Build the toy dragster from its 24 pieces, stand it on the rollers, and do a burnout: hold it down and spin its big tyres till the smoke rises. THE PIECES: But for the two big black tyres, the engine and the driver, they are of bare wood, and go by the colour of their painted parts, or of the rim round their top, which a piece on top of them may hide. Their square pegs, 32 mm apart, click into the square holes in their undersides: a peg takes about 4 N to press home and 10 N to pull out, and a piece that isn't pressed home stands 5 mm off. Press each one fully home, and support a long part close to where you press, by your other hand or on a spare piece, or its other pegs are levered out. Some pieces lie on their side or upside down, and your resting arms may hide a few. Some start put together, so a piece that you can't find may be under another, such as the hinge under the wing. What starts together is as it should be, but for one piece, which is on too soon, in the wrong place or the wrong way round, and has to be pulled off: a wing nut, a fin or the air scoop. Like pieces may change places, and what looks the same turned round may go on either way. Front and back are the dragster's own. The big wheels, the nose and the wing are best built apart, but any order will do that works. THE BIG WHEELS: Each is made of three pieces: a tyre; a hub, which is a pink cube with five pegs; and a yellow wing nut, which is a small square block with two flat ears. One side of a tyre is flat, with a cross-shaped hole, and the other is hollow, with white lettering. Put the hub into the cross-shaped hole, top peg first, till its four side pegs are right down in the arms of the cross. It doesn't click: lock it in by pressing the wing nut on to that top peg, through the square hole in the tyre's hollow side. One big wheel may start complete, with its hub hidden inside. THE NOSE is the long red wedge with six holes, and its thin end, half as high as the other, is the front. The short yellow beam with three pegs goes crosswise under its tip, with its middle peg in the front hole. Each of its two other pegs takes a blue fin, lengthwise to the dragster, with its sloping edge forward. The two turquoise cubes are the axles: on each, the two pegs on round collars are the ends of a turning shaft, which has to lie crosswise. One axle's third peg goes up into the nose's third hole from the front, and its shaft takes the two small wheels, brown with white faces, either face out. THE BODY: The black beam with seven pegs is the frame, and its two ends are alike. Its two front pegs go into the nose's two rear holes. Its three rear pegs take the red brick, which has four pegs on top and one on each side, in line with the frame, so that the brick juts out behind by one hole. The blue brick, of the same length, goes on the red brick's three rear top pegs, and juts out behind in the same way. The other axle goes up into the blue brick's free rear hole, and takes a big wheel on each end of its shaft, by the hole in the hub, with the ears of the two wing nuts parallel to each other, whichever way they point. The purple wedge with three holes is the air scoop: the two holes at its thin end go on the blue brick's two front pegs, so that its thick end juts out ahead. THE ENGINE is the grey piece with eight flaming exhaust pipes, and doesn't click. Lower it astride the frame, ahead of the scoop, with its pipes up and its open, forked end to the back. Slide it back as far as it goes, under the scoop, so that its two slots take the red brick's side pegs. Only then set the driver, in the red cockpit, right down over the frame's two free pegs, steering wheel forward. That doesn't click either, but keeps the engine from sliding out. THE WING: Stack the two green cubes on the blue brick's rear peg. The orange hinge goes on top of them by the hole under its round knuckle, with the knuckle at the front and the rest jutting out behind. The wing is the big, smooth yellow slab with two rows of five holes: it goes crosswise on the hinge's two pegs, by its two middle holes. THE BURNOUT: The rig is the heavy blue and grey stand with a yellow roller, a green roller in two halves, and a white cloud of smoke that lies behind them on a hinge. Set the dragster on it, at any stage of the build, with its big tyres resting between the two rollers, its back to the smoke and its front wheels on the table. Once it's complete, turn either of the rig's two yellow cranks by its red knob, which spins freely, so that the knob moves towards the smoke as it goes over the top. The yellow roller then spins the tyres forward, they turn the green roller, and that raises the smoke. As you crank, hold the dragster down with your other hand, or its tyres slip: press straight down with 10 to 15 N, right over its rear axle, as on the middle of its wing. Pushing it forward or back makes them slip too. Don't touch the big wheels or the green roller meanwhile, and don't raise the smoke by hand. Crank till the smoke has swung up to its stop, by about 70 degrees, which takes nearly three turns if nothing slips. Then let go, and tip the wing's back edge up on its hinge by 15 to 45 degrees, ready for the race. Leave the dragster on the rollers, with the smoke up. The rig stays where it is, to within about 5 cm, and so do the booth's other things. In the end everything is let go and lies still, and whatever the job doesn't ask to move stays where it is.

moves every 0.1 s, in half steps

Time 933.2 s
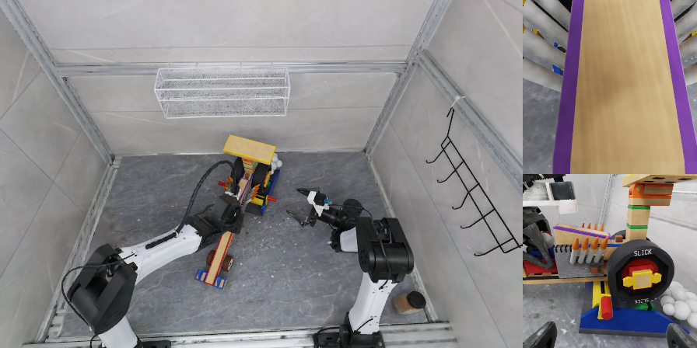C552 R529692369409498542541479589082 L482704362521573565596498471031

L493500476492502506490
L493500476492502506490
L493500476492502506490
L493500476492502506490
L493500476492502506490
L493500476492502506490
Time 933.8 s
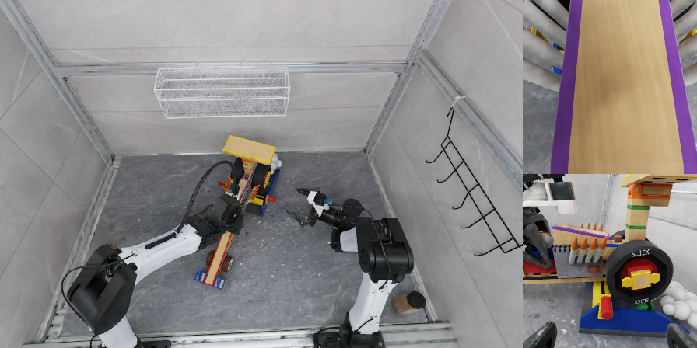C552 R529692369409498542541479589082 L481705361521574564596498471031

L493500480492502506490
L495496486
L498494496
L500494498
